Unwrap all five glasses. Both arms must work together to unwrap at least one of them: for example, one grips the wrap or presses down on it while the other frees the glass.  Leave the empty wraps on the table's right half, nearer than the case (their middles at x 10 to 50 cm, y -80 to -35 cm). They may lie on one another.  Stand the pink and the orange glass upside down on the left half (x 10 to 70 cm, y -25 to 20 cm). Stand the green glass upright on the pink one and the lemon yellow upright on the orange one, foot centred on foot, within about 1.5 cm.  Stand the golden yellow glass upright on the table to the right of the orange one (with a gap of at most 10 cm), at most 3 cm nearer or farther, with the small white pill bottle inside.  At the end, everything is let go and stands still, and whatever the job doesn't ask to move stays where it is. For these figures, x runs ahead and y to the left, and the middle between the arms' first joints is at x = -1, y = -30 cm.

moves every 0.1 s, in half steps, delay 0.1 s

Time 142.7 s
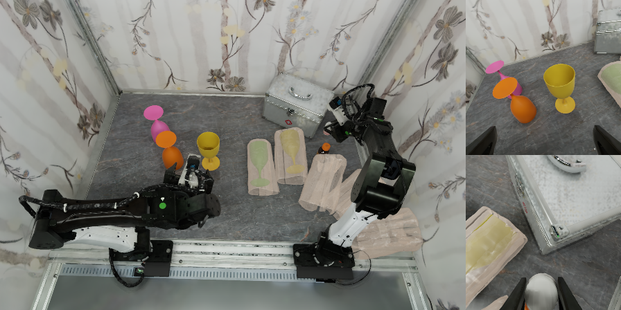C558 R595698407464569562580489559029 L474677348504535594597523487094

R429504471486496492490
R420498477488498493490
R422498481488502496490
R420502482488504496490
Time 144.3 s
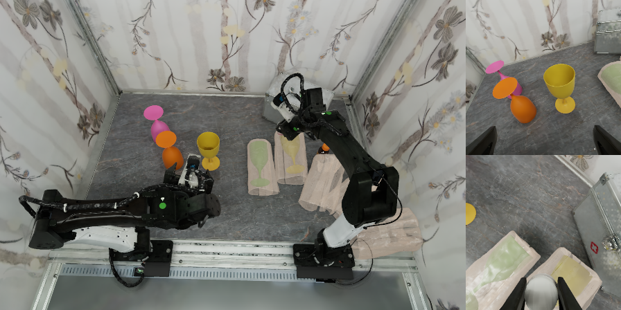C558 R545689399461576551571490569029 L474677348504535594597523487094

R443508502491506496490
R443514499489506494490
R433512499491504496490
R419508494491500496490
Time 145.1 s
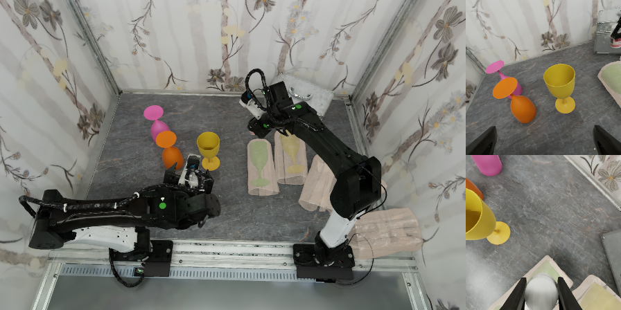C558 R520684396457578545566494575029 L474677348504535594597523487094

R439516494492502494490
R426512494492500494490
R417512487491498496490
R418512488491498496490
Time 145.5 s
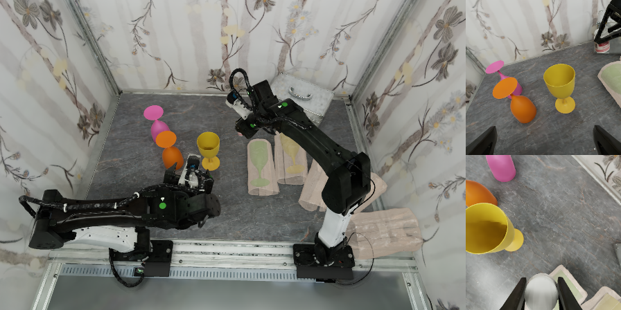C558 R510683394455579542564495577029 L474677348504535594597523487094

R418514488491498496490
R442518494492502494490
R448522493492502494490
R456522495490502493490
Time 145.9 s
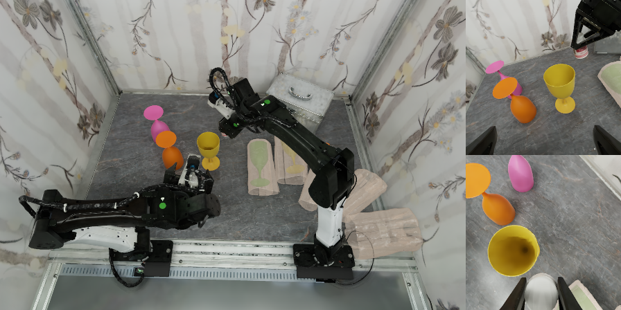C558 R496681391452579537559498580029 L474677348504535594597523487094

R452520497493502492490
R455522496493502492490
R465526493493502492490
R478528499495504494490
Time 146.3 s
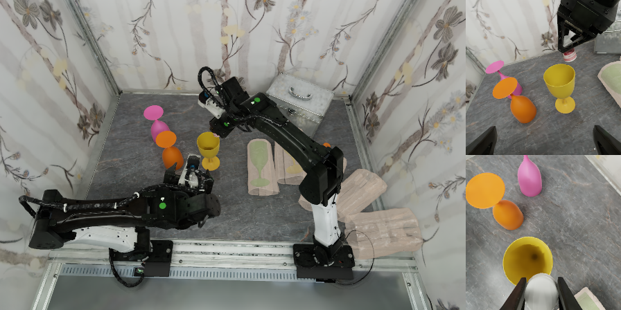C558 R489680390451580535558499582029 L474677348504535594597523487094

R482528501495504494490
R482526504496504492490
R476524505498502493490
R476526502498502493490
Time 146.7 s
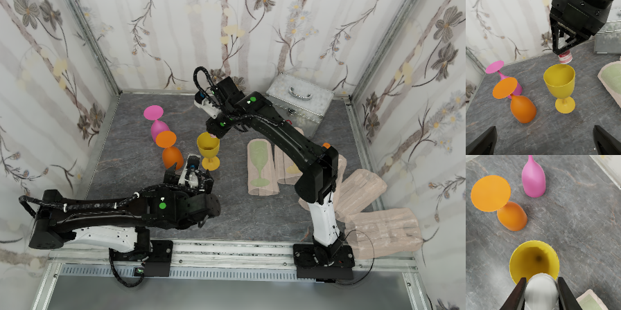C558 R485679389451581534557500582029 L474677348504535594597523487094

R478528499496502492490
R479526502496504495490
R485528504498504493490
R492530504498504493490
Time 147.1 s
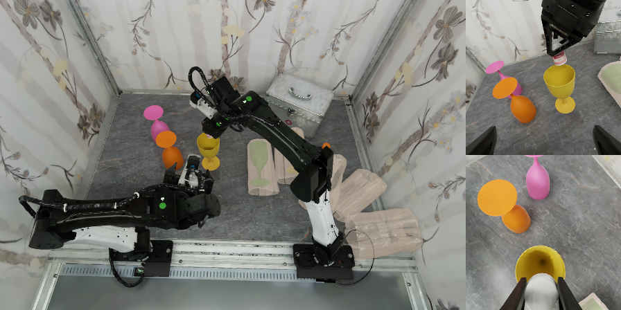C558 R483679388451581532556501583029 L474677348504535594597523487094

R494528508498504493490
R494528508499504494490
R494526508499504494490
R494528508499504494490
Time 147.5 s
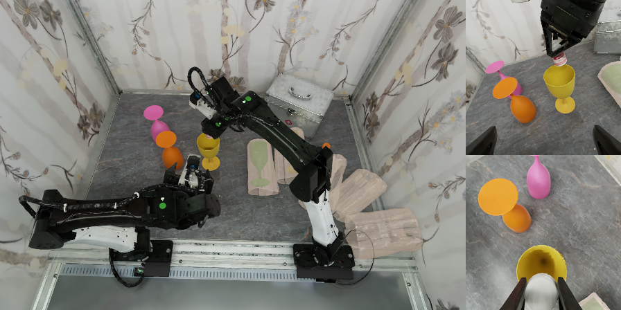C558 R483679388451581532556501583029 L474677348504535594597523487094

R492526507499504494490
R494520505
R495506504
R498494503
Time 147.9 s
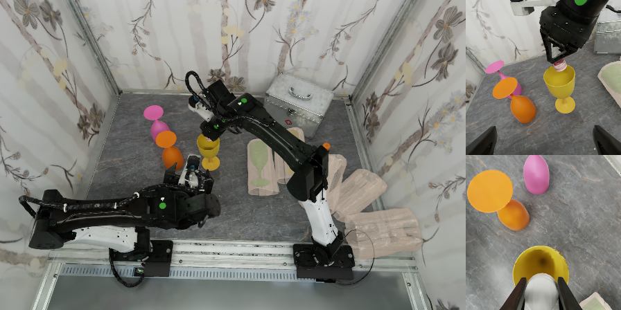C558 R482683389454583532557500582029 L474677348504535594597523487094

R500492503
R499492502
R499492502
R499492502
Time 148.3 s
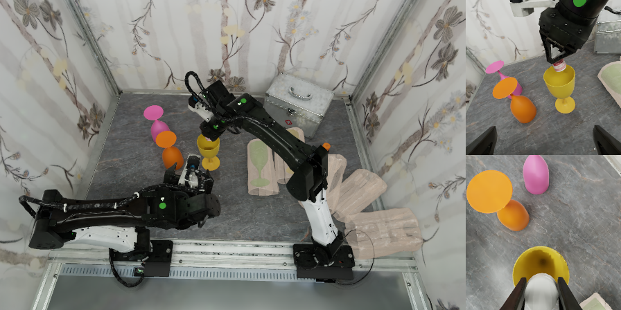C558 R482684389455583532558500582029 L474677348504535594597523487094

R500494500
R500494500
R500494500
R500494500
R500494500
R502496501
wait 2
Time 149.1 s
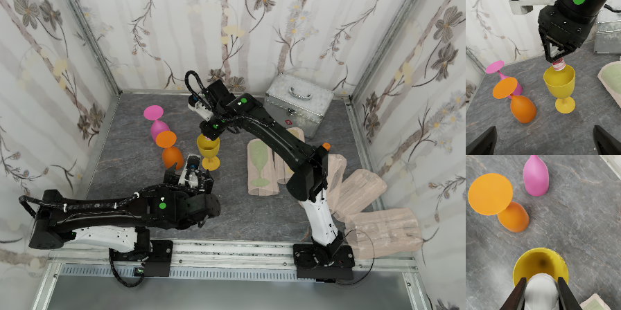C558 R481683389454583533558500582029 L474677348504535594597523487094

hold
R500506500
R496512499
R494532501
R493552500
R495566496
R495556496
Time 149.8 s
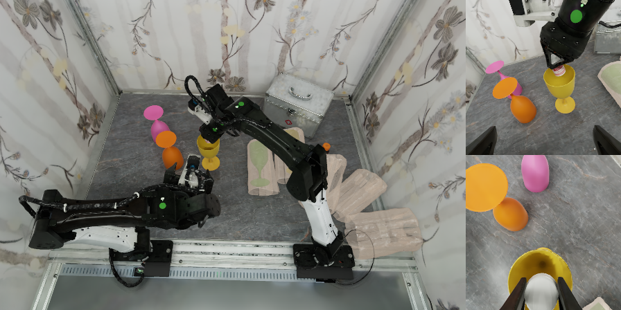C558 R481690389456584531558500582029 L474677348504535594597523487094

R493536500505500506490
R490518503507500510490
R486504505507500510490
R490502503507500508490
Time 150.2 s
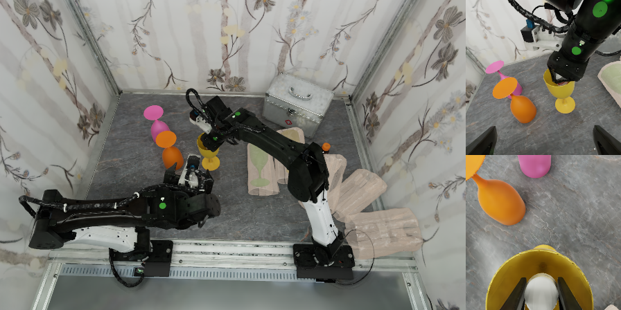C558 R481701389457585530558500582029 L474677348504535594597523487094

R493506500505500506490
R497516498
R499518494
R500522493
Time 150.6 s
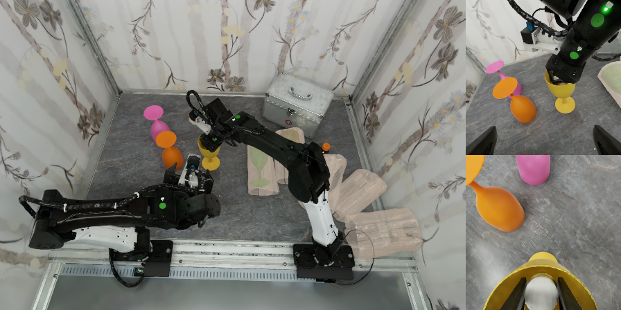C558 R480702391454582533558500582029 L474677348504535594597523487094

R503524490
R506524489495500496490
R508524486494500495490
R511524486492500494490
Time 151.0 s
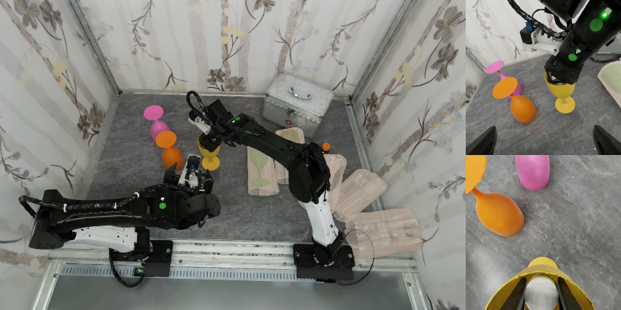C558 R478702391452580535558499582029 L474677348504535594597523487094

R511524486492500494514
R511524486492500494509
R511524486493500492506
R512528491494500491500
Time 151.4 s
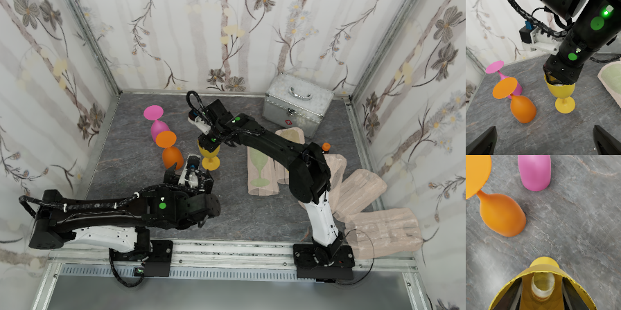C558 R478702391451580535558500582037 L474677348504535594597523487094

R512528491493500492500
R510528490493500492500
R510526490493500492500
R510526490493500492500
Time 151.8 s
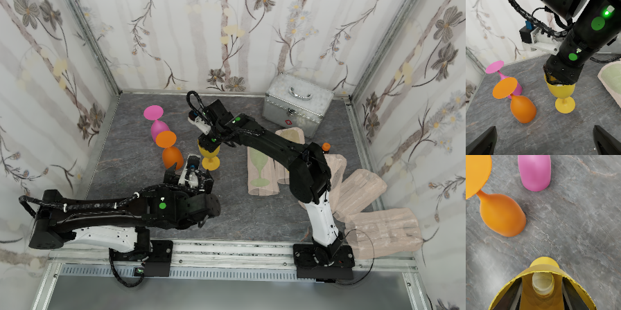C558 R478702391451580535558500582037 L474677348504535594597523487094

R510522490493500492500
R510518490493500492500
R511510488493500492500
R513502490493500492500
R513490490495500494500
R513482490495500494500
R512472491496500495500
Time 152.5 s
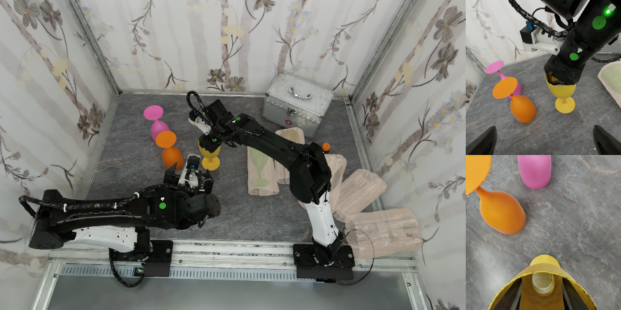C558 R479702390452581534558500582037 L474677348504535594597523487094

R506462495
R505438496
R502414501505500506500
R502388501510500510500
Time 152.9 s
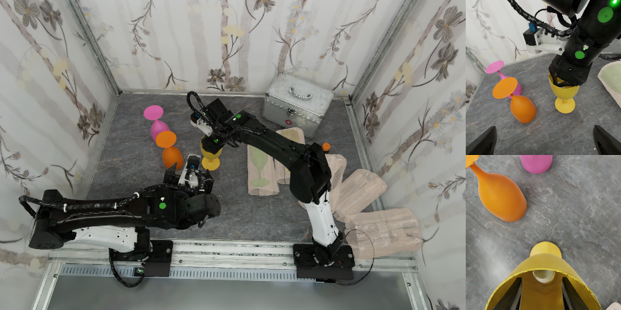C558 R482701387458586529558501581037 L474677348504535594597523487094

R506372499512500511500
R506386499513500510500
R510398490521498506539
R516412479528498499539
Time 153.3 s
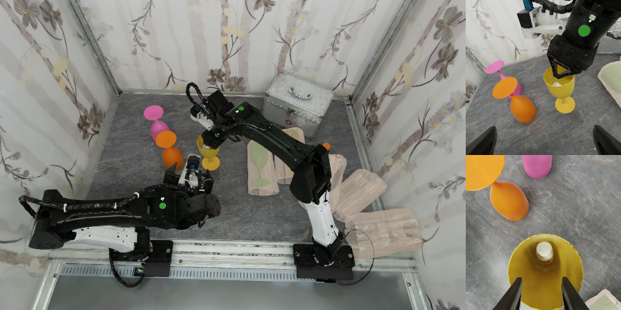C558 R484692386459586529558501581047 L474677348504535594597523487094

R519426464542498491521 L496508495495500496500
R520436457551498489500 L494516491491500496500
R519444462558498486500 L487538478480502490500
R513444477564500488500 L481556466470506487500
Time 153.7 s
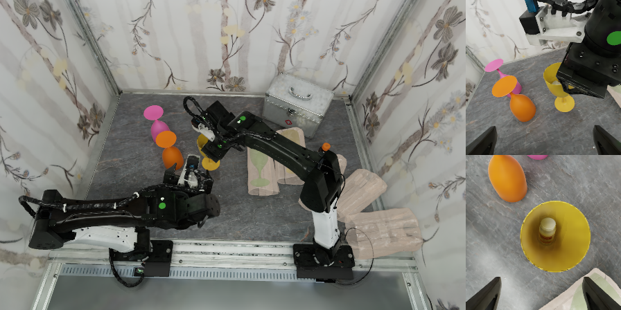C558 R489692377468588535555488582076 L474678348504536593597522487094

R515446486567500491500 L473570457464506485500
R520450487567502491500 L469576454459506484500
R527456488565502494500 L473574457460506487500
R529458492562504497500 L476570459461504488500
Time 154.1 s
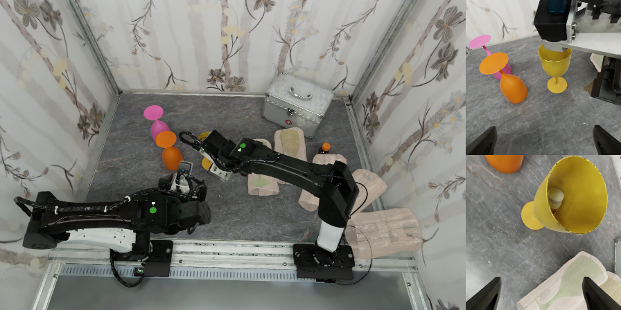C558 R497698366483583554545458579076 L470687342511550586598511481094

R526458495554504501500 L482560464467504490500
R525460497552506504500 L487548470473504492500
R525462494551504506500 L490536477479502494500
R528470486549504505500 L492528481482502497500
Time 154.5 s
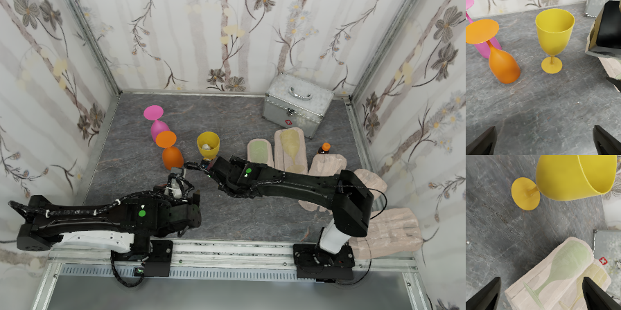C558 R506703360492573568536438570076 L467694338517561578598500478094

R528472483548504503500 L495522486488502499500
R526474482548504503500 L494516491492500501500
R528476483546504505500 L496510495
R529478482546506505500 L498508496
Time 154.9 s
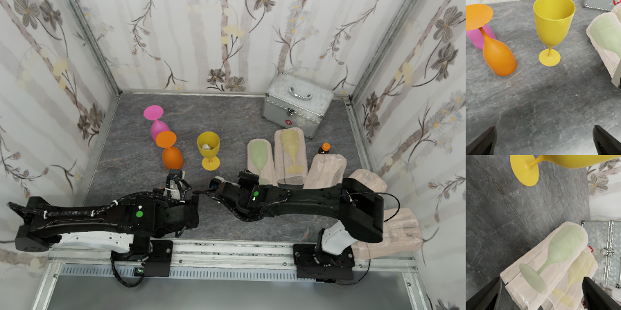C558 R515710353498561579525424560076 L467696336519564574597498477094

R530480480546506505500 L498506496
R527480478545506507500 L497506498
R528482483541506509500 L497504498
R522480491536506512500
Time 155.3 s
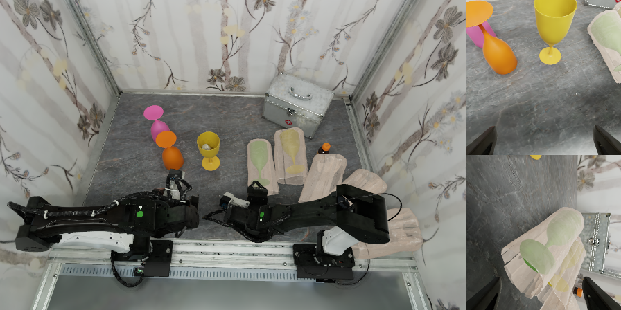C558 R525716346502548588513413547076 L466697336518565574598498478094

R515480496530506513500
R506478499526504515500
R498478499524504515500
R493478500519504514500
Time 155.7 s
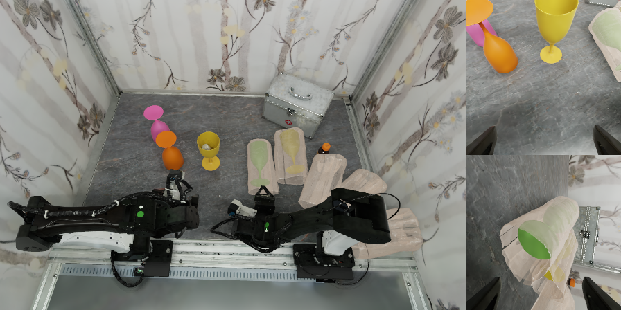C558 R531719344504538592508408538076 L466697336518566573598498478094

R489480502516502515500
R490482503515502514500
R495484504513502512500
R490482503513502512500
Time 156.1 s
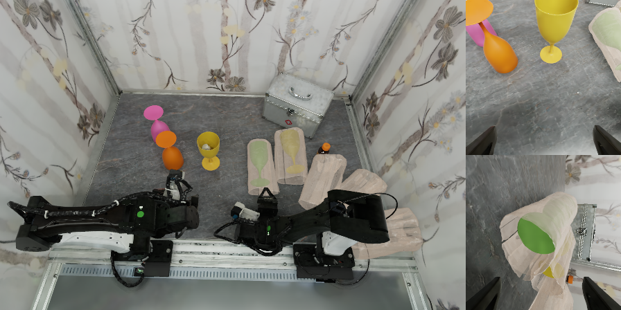C558 R534720344504535594506406535076 L466697336518566573598499478094

R488484503512500511500
R486484502512500511500
R482480504510500513500
R478476506510500513500
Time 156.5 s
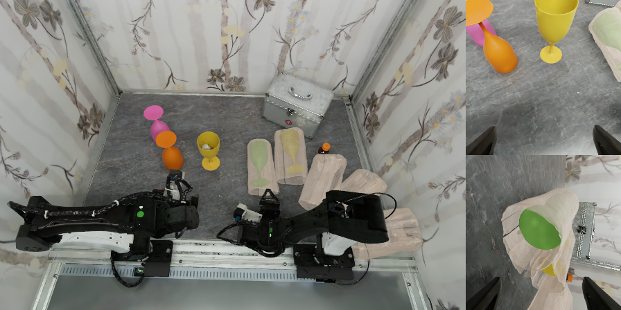C558 R536721343505533594504406533076 L466697336518566573598499478094

R476474505509502514500
R476474505509502514500
R478474506509502514500
R476476505508502513500
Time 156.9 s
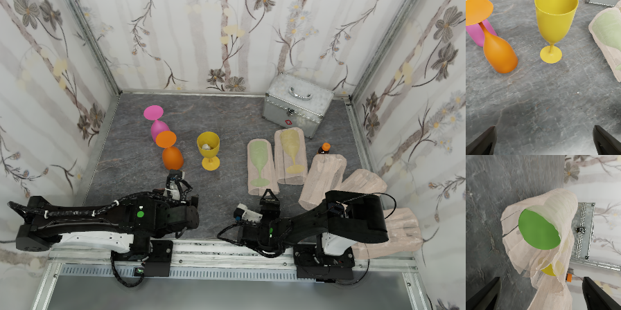C558 R536721343504532595505405532076 L466697336518566573598499478094

R480482503506500512500
R486488502504500508500
R494496501
hold
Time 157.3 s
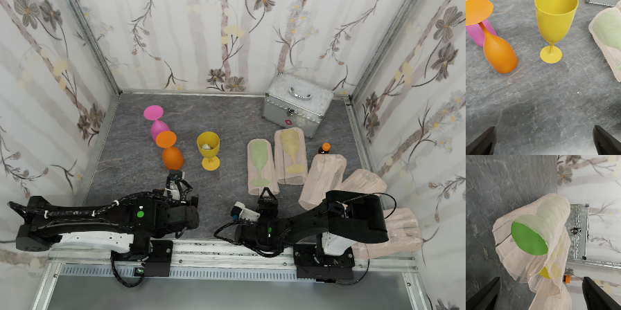C558 R533719344503529595509405529076 L466697336518566573598499478094

hold
hold
R500502503
R501502508
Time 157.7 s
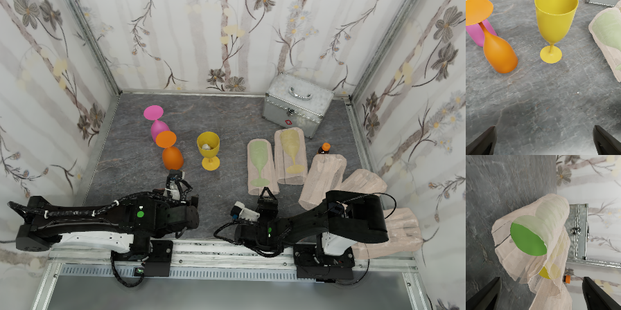C558 R533718344503529596510405529076 L466697336518566573598499478094

R501506518
R503512525
R507516533
R502516534
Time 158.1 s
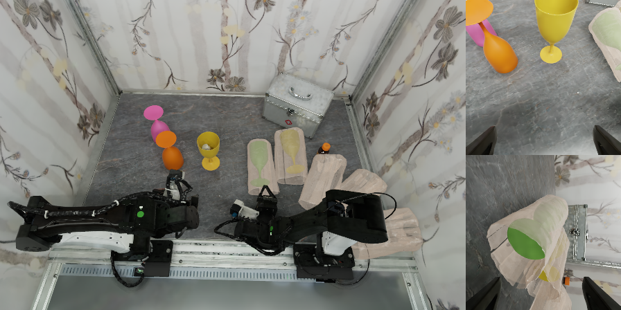C558 R533718346504528596510404527076 L466697336518566573598499478094

R496518535
R493520535494496501500
R491522536494494501500
R491520536496494502500
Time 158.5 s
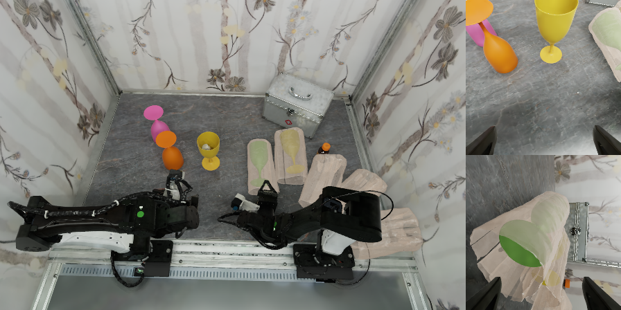C558 R534720352506527596510404527076 L466697336518566573598499478094

R491520536496492502500
R491518536495492504500
R490514530496492505500
R489512522496492505500
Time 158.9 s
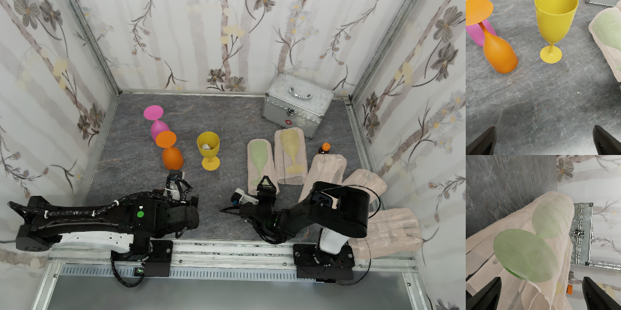C558 R534722358507528596509404527076 L466697336518566573598499478094

R490508513496492502500
R494504505496492502500
R496494502493494502472
R500484500490496503472
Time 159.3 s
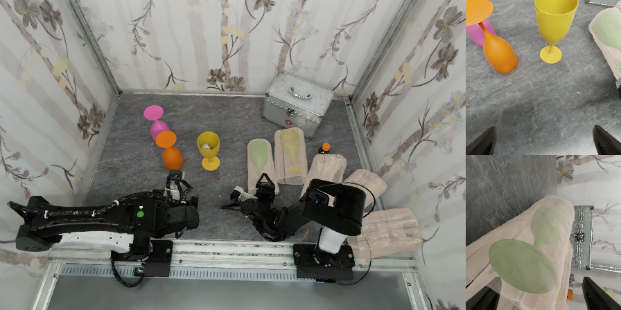C558 R533722360505528596509404528070 L466697336518566573598498478094

R500472500489498504460
R500468500489500504474
R502472504486500502464
R506474505484500498476
